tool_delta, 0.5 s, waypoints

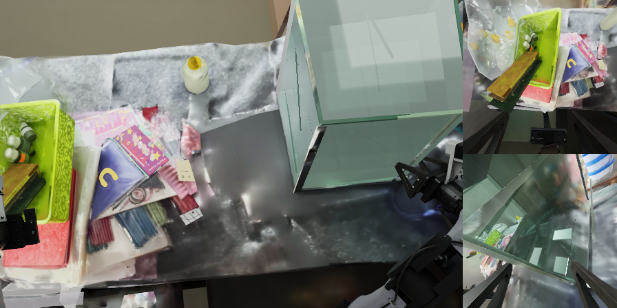R 413 1256 396, -62 25 74, 70 61 38, 92. L -438 1118 233, -8 88 47, 99 2 13, 92. Camera 1431, 0 95 32, 100 0 0

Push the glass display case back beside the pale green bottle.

R516458552517505505500
